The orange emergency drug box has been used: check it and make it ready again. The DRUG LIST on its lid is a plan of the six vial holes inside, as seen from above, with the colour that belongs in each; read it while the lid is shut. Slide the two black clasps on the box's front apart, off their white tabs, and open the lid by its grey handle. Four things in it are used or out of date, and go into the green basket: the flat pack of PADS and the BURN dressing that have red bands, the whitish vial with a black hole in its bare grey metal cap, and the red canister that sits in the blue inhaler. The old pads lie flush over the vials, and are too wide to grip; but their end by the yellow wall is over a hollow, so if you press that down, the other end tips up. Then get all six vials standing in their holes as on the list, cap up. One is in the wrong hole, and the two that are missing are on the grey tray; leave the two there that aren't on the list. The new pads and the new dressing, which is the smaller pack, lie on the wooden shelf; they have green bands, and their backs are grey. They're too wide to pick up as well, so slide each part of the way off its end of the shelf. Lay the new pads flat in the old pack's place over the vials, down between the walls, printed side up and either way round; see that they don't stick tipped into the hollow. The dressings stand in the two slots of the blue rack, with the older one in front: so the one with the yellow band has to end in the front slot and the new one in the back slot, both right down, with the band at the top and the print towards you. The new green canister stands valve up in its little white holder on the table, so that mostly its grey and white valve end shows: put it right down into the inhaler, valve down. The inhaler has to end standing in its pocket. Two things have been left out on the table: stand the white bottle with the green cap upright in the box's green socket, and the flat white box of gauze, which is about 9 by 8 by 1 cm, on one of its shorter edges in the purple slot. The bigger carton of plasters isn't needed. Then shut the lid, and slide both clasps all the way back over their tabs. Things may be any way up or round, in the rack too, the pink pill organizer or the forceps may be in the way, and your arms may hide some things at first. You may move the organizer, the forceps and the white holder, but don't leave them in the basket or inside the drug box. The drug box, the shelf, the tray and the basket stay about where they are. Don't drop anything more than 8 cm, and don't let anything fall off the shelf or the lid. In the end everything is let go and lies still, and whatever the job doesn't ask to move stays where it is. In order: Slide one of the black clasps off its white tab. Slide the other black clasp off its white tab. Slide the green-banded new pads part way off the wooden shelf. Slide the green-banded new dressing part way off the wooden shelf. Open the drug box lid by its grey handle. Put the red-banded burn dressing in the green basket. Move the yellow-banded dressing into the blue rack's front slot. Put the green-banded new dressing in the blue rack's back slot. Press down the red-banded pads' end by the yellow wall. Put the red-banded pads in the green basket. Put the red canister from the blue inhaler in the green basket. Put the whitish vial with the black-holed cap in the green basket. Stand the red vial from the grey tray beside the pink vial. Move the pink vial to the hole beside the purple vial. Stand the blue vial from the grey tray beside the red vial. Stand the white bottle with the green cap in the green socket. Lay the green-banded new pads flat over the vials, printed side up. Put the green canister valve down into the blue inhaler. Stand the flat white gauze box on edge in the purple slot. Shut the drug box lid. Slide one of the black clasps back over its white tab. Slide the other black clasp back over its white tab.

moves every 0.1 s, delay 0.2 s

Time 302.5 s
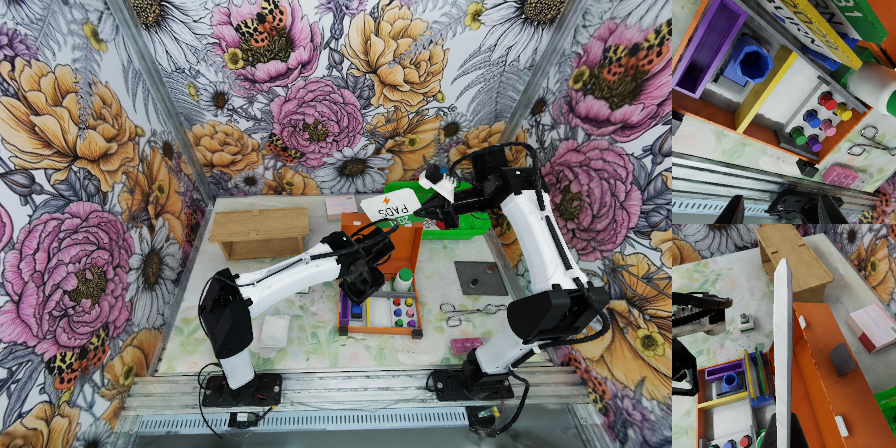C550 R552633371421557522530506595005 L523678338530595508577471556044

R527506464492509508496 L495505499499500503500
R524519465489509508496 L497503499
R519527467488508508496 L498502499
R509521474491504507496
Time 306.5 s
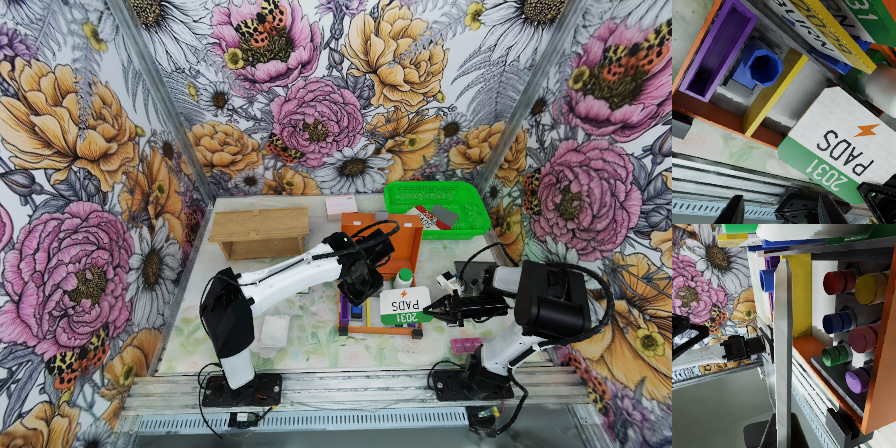C550 R562695334406533504532594491005 L522680337527596507578474556044

R488497493496502505496
R488498494495502505496
R490496493495502505496
R493495493496502504496
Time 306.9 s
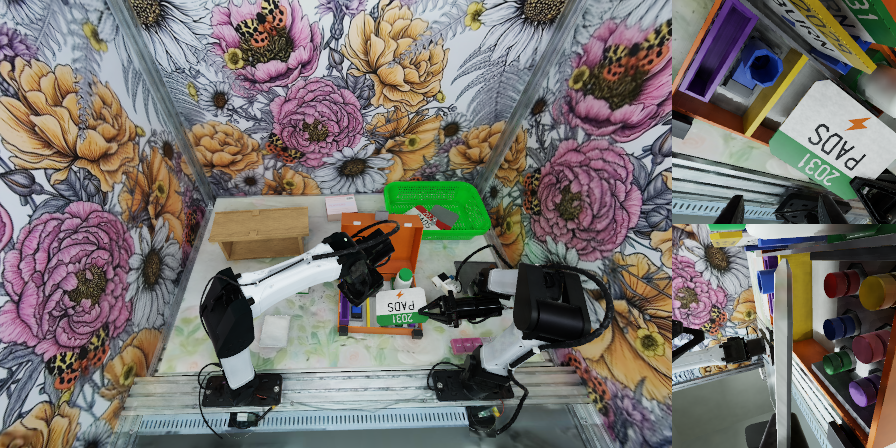C550 R559696333405532504532594490005 L522680337527596507578474556044

R495494493496502504496
R495494492496502504496
R495494491496501505496
R495494490496501505496
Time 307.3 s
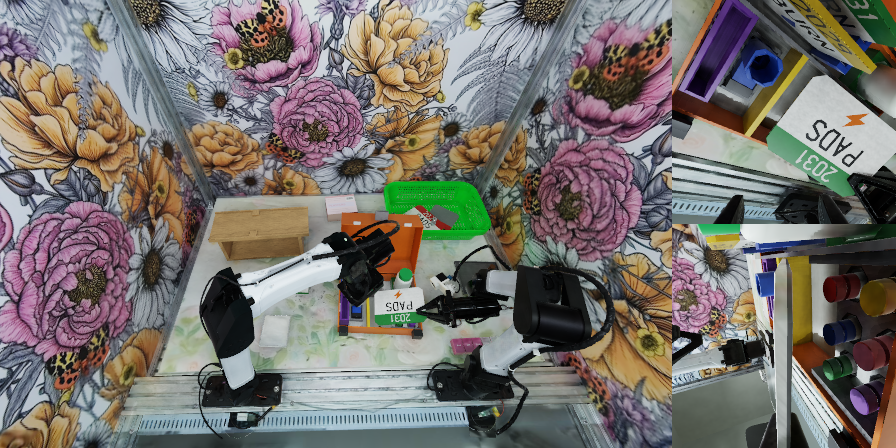C550 R558696334406533505532594490005 L522680337527596507578474556044

R495494492496501504496
R497495494497500503496
R498496496
R499498498
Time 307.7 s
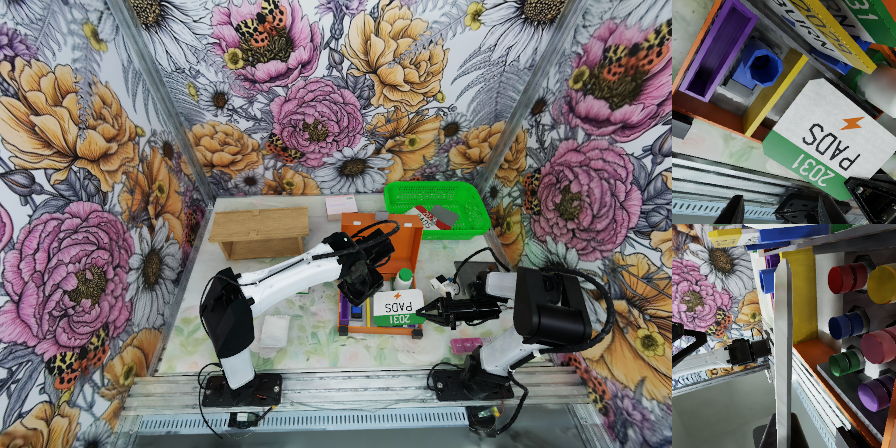C550 R557695332405530505529595487005 L522680337527596507578474556044

hold
hold
hold
hold
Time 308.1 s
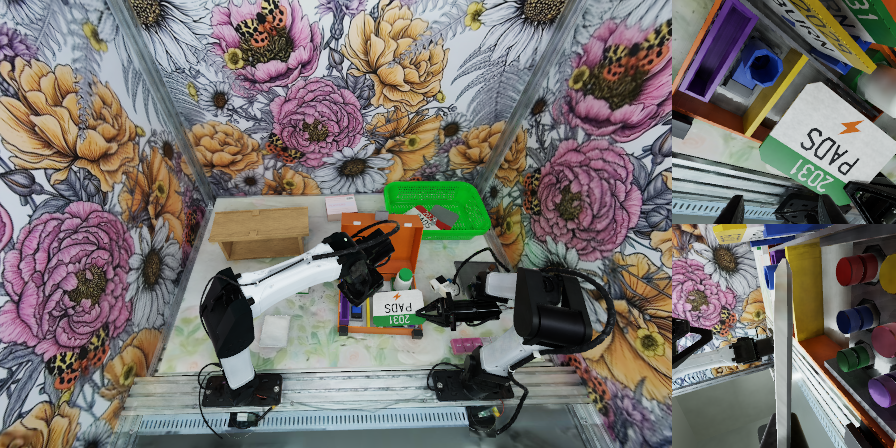C550 R557695332404529505528595486005 L522680337527596507578474556044

R501502502501499499496
R502504504502499499496
R502506505503498499496
R503507507503498499496
R503508508503499499496
R503509508503499499496
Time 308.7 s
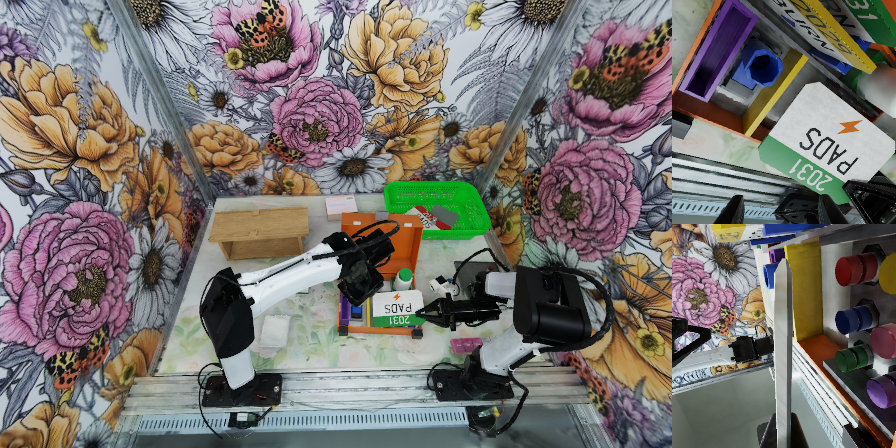C550 R557695332404528504528595487005 L522680337527596507578474556044

R502510507503500499496
R502509508503500498496
R502508510503500498496
R502507511
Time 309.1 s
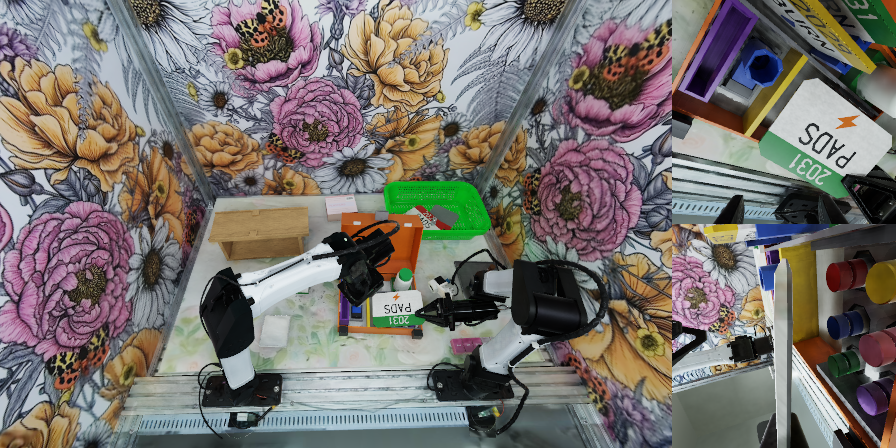C550 R557697333404528504528595488005 L522680337527596507578474556044

R501508510503500499496
R501508510504499499496
R500509509506499499496
R499510508507499499496
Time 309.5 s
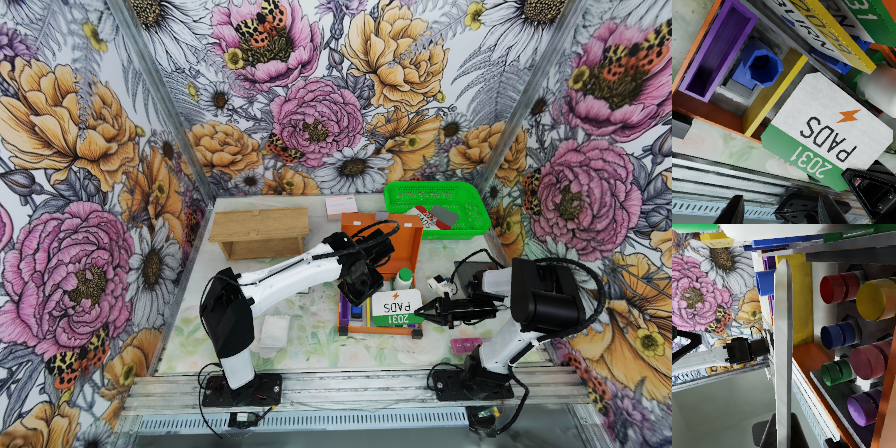C550 R557699334404529503528595490005 L522680337527596507578474556044

R499510507508499499496
R498510505507499499496
R498511503507500500496
R498511503506500500496
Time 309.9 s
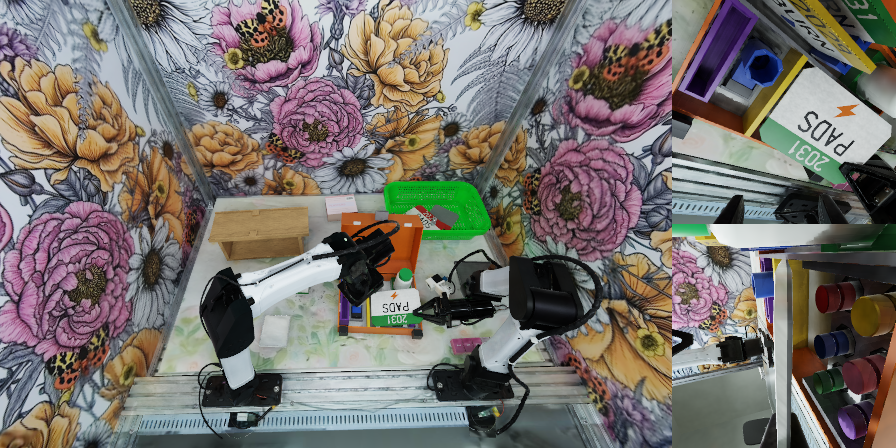C550 R557701335404529503529596496005 L522680337527596507578474556044

R497511501504500500496
R497510500
R498508500
R499506500
